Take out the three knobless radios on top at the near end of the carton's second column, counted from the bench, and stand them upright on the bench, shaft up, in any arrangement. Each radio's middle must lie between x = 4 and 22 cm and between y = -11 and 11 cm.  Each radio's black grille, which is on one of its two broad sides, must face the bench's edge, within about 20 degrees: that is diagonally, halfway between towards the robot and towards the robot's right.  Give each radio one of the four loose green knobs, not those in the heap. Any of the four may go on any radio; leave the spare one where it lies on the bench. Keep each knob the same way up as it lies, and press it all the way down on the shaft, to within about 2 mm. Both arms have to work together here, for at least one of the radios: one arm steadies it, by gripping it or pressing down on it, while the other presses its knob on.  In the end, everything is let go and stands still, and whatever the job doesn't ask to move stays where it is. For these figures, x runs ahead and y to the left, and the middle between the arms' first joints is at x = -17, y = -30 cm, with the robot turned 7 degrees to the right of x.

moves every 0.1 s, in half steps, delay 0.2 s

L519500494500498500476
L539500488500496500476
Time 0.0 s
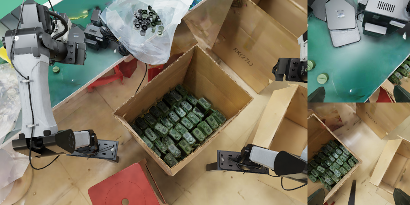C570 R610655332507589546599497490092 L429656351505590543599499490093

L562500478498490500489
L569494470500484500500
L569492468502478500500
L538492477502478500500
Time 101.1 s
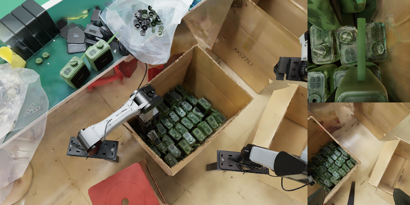C570 R611654332509588547599496488092 L497829310525589462419498441049

R492508497498496504500 L508480499
R492508495496496504500 L512462497
R492508495496496504500 L520444502
R492508497498496504500 L531428509
R492508497498496504500 L548398526503498492490
R492508495496496504500 L548376528503498492490
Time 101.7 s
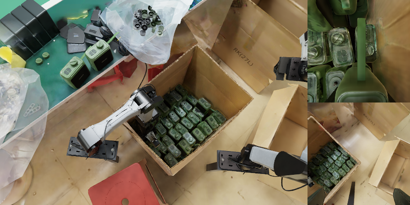C570 R611654332509588547599496488092 L495827307522589461419494441049

R492508495496496504500 L545356532503494492490
R492508497498496504500 L541346532503490492490
R492508497498496504500 L537344536503480494490
R492508495496496504500 L533344539503472494490
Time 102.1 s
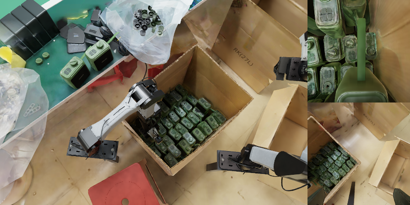C570 R611654332509588547599496488092 L498810310523589462419496441049

R492508495496496504500 L530344541503466494490
R492508497498496504500 L526346545500462496490
R492508497498496504500 L522368540500464496490
R492508495496496504500 L519390534500470496490
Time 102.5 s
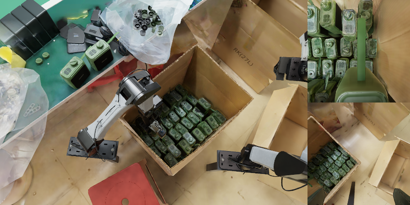C570 R611654332509588547599496488092 L501786313527590465426497433049

R492508495496496504500 L516430524500478496490
R492508497498496504500 L511458515500486496490
R492508497498496504500 L507474509500490496490
R492508497496496504500 L505476509500494496490
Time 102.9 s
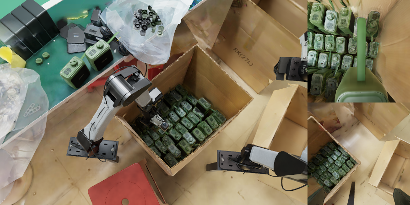C570 R611654332509588547599496488092 L503773317532590469435497424049

R492508497496496504500 L509476509502494496490
R492508497498496504500 L511474511503494494490
R492508495498496504500 L511474511503496494490
R492508495496496504500 L511474511503496494490
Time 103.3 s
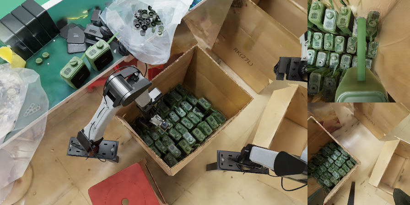C570 R611654332509588547599496488092 L502773317531590469436495423049

R492508495496496504500 L513474511503496494490
R492508497498496504500 L513474511503496494490
R492508497498496504500 L513474511503496494490
R492508495496496504500 L513474513503496494490
R492508495496496504500 L513474513503496494490
R492508497498496504500 L513478511503496494490
R492508497498496504500 L509482509
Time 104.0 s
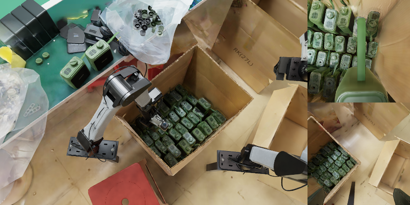C570 R611654332509588547599496488092 L502772317531590469436496423049

R492508495496496504500 L509482507
R492508495496496504500 L507482507
R492508497498496504500 L507482507
R492508497498496504500 L507482507
R492508495496496504500 L507482507
R492508495496496504500 L507482507
R492508497498496504500 L507484507
R492508497498496504500 L504492502
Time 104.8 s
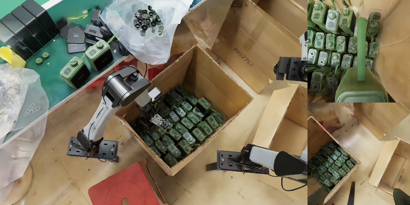C570 R611654332509588547599496488092 L503771317532590470437497422049

R492508495496496504500 L502496500
R492508495496496504500
R492508497498496504500
R492508497498496504500 L500484500498498500490
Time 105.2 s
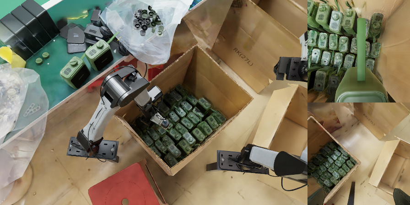C570 R611654332509588547599496488092 L503770318533590471438498422049

R492508495496496504500 L498470500498494500490
R492508495496496504500 L497432506500488498490
R492508497498496504500 L495404510500482498490
R492508497498496504500 L495380514500476496490
R492508495496496504500 L496370518502472496490
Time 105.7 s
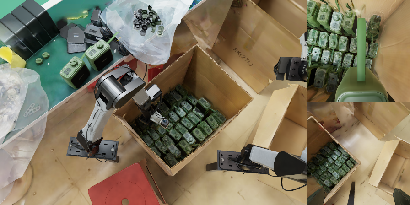C570 R611654332509588547599496488092 L502763318533590471441496420049

R492508495496496504500 L493370515502470498490
R492508497498496504500 L491372515500470500490
R492508497498496504500 L488374517500468500490
R492508495496496504500 L494372524502468500490
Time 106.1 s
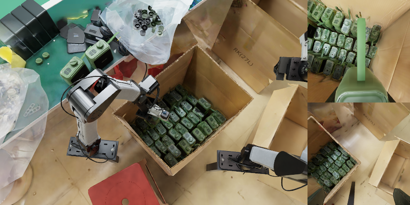C570 R611654332509588547599496488092 L500740319538589476452497412049

R492508495496496504500 L505362535506468497490
R492508497498496504500 L510356539511468495490
R492508497498496504500 L506356539509468495490
R492508495496496504500 L503356536508468497490
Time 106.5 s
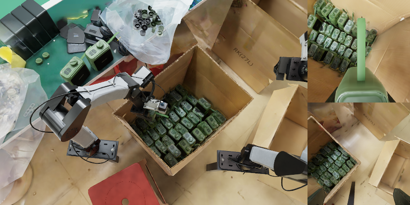C570 R611654332509588547599496488092 L496719319539590480466494406049

R492508495496496504500 L503356536508468497490
R492508497498496504500 L501354536508468497490
R492508497498496504500 L499354536508468497490
R492508495496496504500 L497354536508470497490
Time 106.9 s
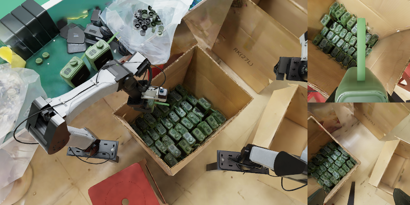C570 R611654332509588547599496488092 L494695322541590487481494402049

R492508495496496504500 L493356535508470497490
R492508497498496504500 L486358539508470497490
R492508497498496504500 L482370543513470493490
R492508495496496504500 L480382546517470490490
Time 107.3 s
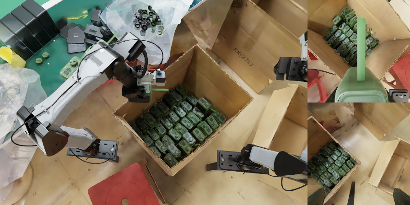C570 R611654332509588547599496488092 L491671324543590495497496400049

R492508495496496504500 L470396545524470484490
R492508497498496504500 L464400547530470483490
R492508497498496504500 L448404545532468483490
R492508495496496504500 L436400544536468483490
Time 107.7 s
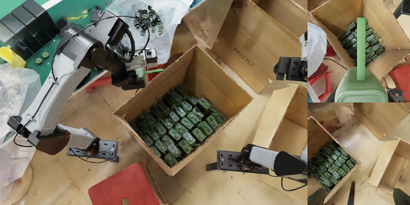C570 R611654332509588547599496488092 L486651329550586510513504401049

R492508495496496504500 L430416542533470487490
R492508497498496504500 L432434540529472493490
R492508497498496504500 L436448540524476496490
R492508495496496504500 L434460542522478502490
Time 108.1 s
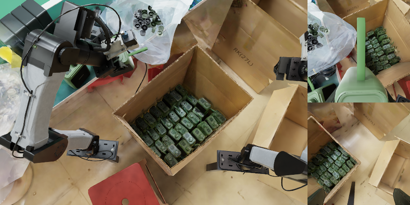C570 R611654332509588547599496488092 L475637335553578534533518407049

R492508495496496504500 L430470542522480506490
R492508497498496504500 L426474539519482508490
R492508497498496504500 L449478529518492506490
R492508495496496504500 L451482530515494507490
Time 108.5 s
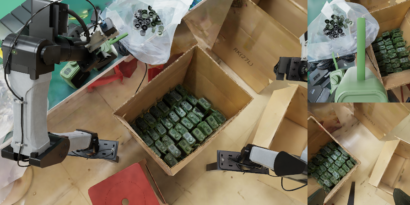C570 R611654332509588547599496488092 L462633341546574549549526416049

R492508495496496504500 L445486531513494509490
R492508497498496504500 L430488540515490513490
R492508497498496504500 L451488534513496511490
R492508495496496504500 L451490536509496511490
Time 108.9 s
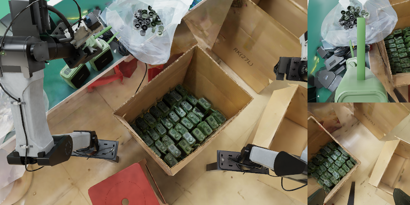C570 R611654332509588547599496488092 L451632345538573557556531423049

R492508495496496504500 L440492543509494511490
R492508497498496504500 L427494550507490513490
R492508497498496504500 L448496541505496511490
R492508495496496504500 L446498541503496508490
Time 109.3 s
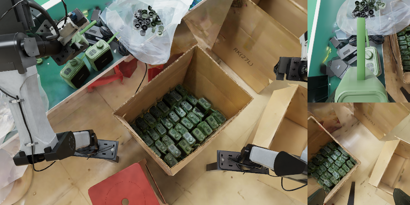C570 R611654332509588547599496488092 L440631348529572563561536430049

R492508495496496504500 L438498542503494508490
R492508497498496504500 L423502547501490508490
R492508497498496504500 L446504539501494506490
R492508495496496504500 L457526534494498501490
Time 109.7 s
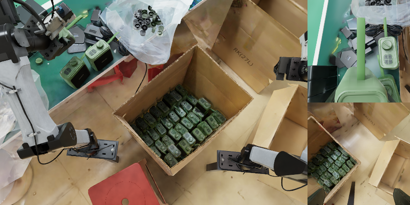C570 R611654332509588547599496488092 L430632353521573565565538435049

R492508495496496504500 L461544533486500499490
R492508497498496504500 L456562536480498496490
R492508497498496504500 L469586531473502491490
R492508495496496504500 L484596523469504489490
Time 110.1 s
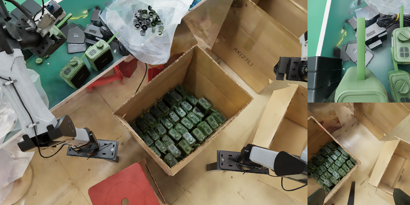C570 R611654332509588547599496488092 L422635356518576563569536437049

R492508497496496504500 L492590517471506487490
R492508497498496504500 L497582516473504487490
R492508497498496504500 L499574516475504488490
R492508495496496504500 L499566514479504490490
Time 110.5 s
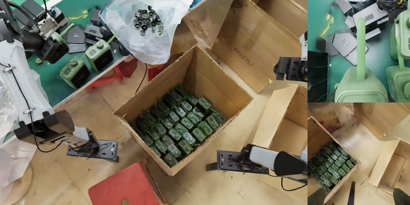C570 R611654332509588547599496488092 L420649357522584550571521433049

R492508497496496504500 L501556514483504490490
R492508497498496504500 L501544514487504493490
R492508497498496504500 L501538516488504495490
R492508495496496504500 L501536516488504495490
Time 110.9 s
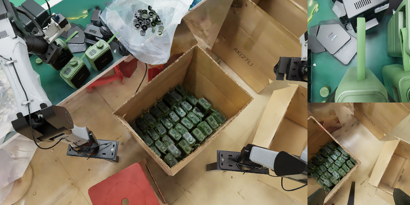C570 R611654332509588547599496488092 L420657357527588540572510431049

R492508495496496504500 L501536516488504495490
R492508497498496504500 L501536514488504495490
R492508497498496504500 L501536514488504495490
R492508495496496504500 L501534514488502495490
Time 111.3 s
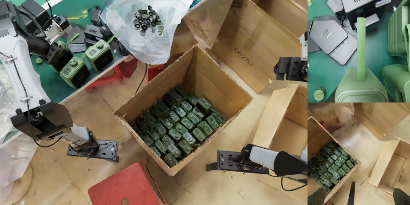C570 R611654332509588547599496488092 L420660357528589537572506431049

R492508495496496504500 L503532514490502495490
R492508497498496504500 L503528514492504495490
R492508497498496504500 L501522514494504495490
R492508497496496504500 L501518516496504498490
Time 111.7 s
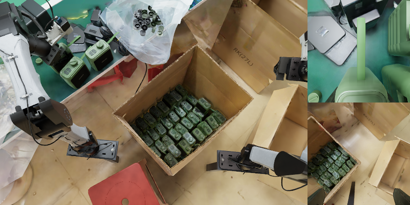C570 R611654332509588547599496488092 L420663357530589534572502431049

R492508495496496504500 L501518514
R492508497498496504500 L501518514
R492508497498496504500 L501516514
R492508497496496504500 L501514516
R492508495496496504500 L501514516
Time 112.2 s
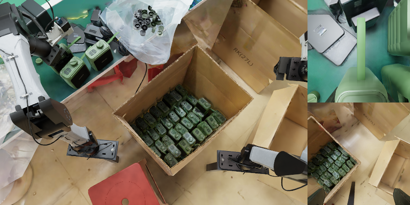C570 R611654332509588547599496488092 L420664356530590533572501431049

R492508497498496504500 L501514516
R492508497498496504500 L501514516
R492508495496496504500 L501514516
R492508495496496504500 L501512514
R492508497498496504500 L503506508
R492508497498496504500 L504500504
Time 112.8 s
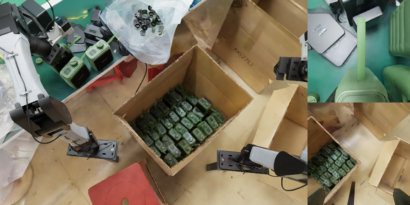C570 R611654332509588547599496488092 L420665358531590532572500431049

R492508497496496504500 L504500504
R492508495496496504500 L504500504
R492508497498496504500 L504500502
R492508497498496504500 L504500502
R492508495496496504500
R492508495496496504500
R492508497498496504500
R492508497498496504500
R492508495496496504500
R492508495496496504500
R492508497498496504500
R492508497498496504500 L500504500498500498490
R492508497496496504500 L500510500
R492508495496496504500 L500514500
R492508497498496504500 L498518498494500497490
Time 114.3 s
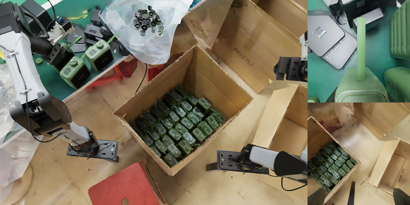C570 R611654332509588547599496488092 L420666358531590531571500430049

R492508497498496504500 L500512496
R492508495496496504500 L498512496
R492508495496496504500 L498512496494500499514
R492508497498496504500 L498512496494500499512
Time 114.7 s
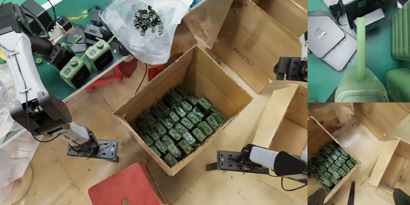C570 R611654332509588547599496488092 L420666359532589532571500430049

R492508497498496504500 L498512496494500499509
R492508495496496504500 L499512494
R492508495496496504500 L499510494
R492508497498496504500 L498510496
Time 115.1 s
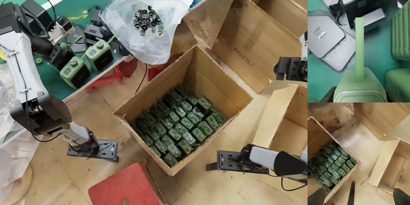C570 R611654332509588547599496488092 L420667359532589531571499430060

R492508497498496504500 L498490496502500502500
R492508495496496504500 L498474496506500505500
R492508495496496504500 L496456498513500507500
R492508497498496504500 L496436500521500510500
R492508497498496504500 L496420498527500515500
R492508497496496504500 L497406494533498517500
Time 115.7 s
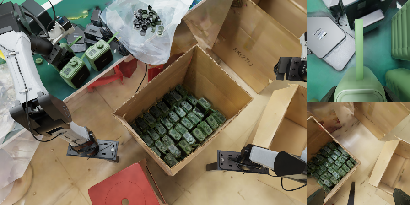C570 R611654332509588547599496488092 L420665359532589533571501430060

R492508495496496504500 L479410488531488509500
R492508497498496504500 L461420484526476500500
R492508497498496504500 L443444485517466488500
R492508495496496504500 L439460484512460479500
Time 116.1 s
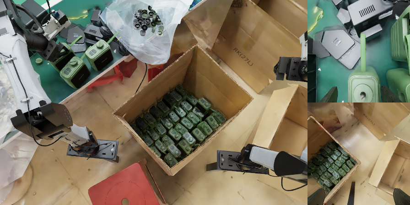C570 R611654332509588547599496488092 L419654360527585545572514432060

R492508495496496504500 L437468484508456475478
R492508497498496504500 L435474486506456474478
R492508497498496504500 L427480487506454474490
R492508495496496504500 L419490488504454474500
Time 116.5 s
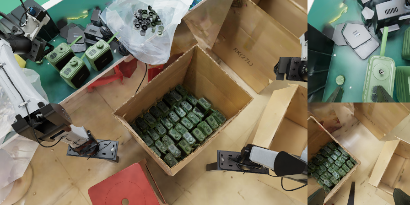C570 R611654332509588547599496488092 L408650358524580555585510448043

R492508495496496504500 L421498491510454481500
R492508497498496504500 L424504495517454488500
R492508497498496504500 L449522491517452488500
R492508497496496504500 L469528485517452486500
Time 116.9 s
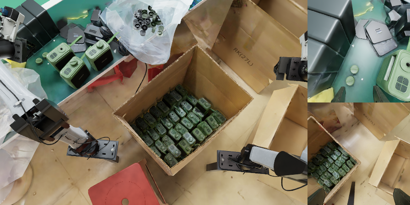C570 R611654332509588547599496488092 L394650357517575564595504470038

R492508495496496504500 L489530485517450486500
R492508497498496504500 L497536486517448486500
R492508497498496504500 L501546488509456485500
R492508495496496504500 L501554490503466484500
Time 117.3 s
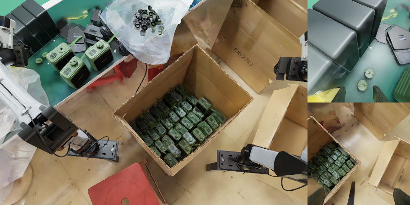C570 R611654332509588547599496488092 L388656358504565576599505491038

R492508495496496504500 L496554496499476488500
R492508497498496504500 L496548498497482494500
R492508497498496504500 L496536498496486498500
R492508495496496504500 L497520494498490500500
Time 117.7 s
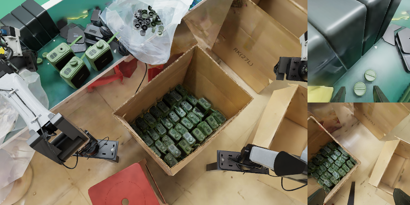C570 R611654332509588547599496488092 L388666358498562578600498504038

R492508495496496504500 L495514493498490502500
R492508497498496504500 L494510495500492504500
R492508497498496504500 L494510495500492504500
R492508497496496504500 L495512493500492502500
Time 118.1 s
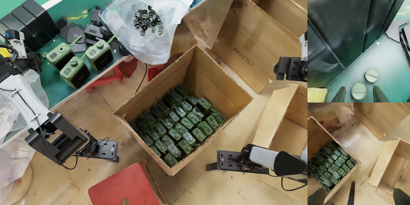C570 R611654332509588547599496488092 L389671359498563578600497506038

R492508495496496504500 L494512495500492502500
R492508497498496504500 L496510496500492504500
R492508497498496504500 L497506494498492504500
R492508495496496504500 L495502491498492504500
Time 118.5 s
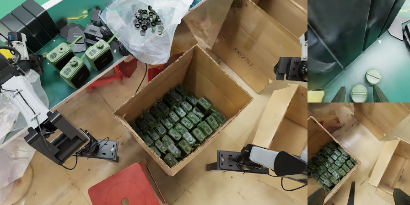C570 R611654332509588547599496488092 L389674360498563578600497506038

R492508495496496504500 L493496491500492504500
R492508497498496504500 L493496491500492504500
R492508497498496504500 L493494491500492504500
R492508495496496504500 L493494491500492504500
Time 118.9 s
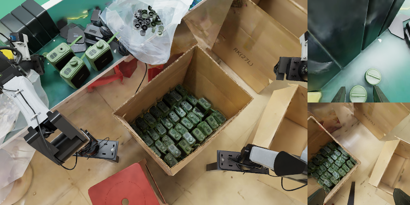C570 R611654332509588547599496488092 L389675360498563577600497506038

R492508495496496504500 L493492491500492504500
R492508497498496504500 L493492491500492504500
R492508497498496504500 L493492491500492504500
R492508495496496504500 L493492491500492504500
R492508495496496504500 L493492491500492504500
R492508497498496504500 L495494493500494502500
R492508497498496504500 L496500496
R492508495496496504500 L498502498
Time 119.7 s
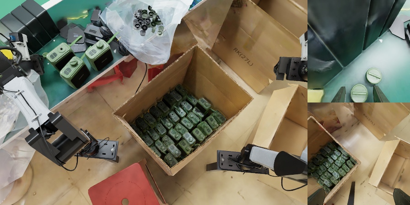C570 R611654332509588547599496488092 L389674359495563578600498507038

R492508495496496504500
R492508497498496504500
R492508497498496504500
R492508495496496504500
R492508495496496504500
R492508497498496504500
R492508497498496504500
R492508495496496504500
R492508495496496504500
R492508497498496504500
R492508497498496504500
R492508495496496504500
R492508495496496504500 L500506500
R492508497498496504500 L500512500
R492508497498496504500 L500514502
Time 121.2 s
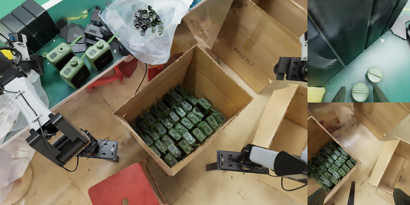C570 R611654332509588547599496488092 L388674359494563577600498509038

R492508497496496504500 L500516502
R492508497496496504500 L500514502
R492508497498496504500 L502516500
R492508497498496504500 L500510502
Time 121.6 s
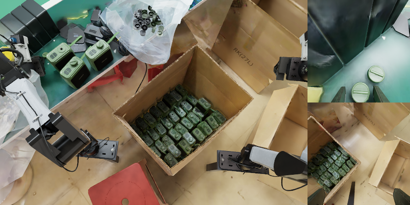C570 R611654332509588547599496488092 L388677359494563577600498509038

R492508495496496504500 L500504502
R492508495496496504500 L502502502500500500462
R492508497498496504500 L502502502500500500462
R492508497498496504500 L502502500500500500478
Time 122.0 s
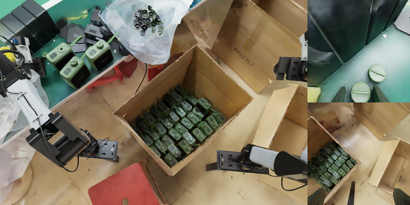C570 R611654332509588547599496488092 L388678359494563577600498509031

R492508495496496504500 L502502500500500500478
R492508495496496504500 L500502502498500500478
R492508497498496504500 L500482500
R492508497498496504500 L500462496
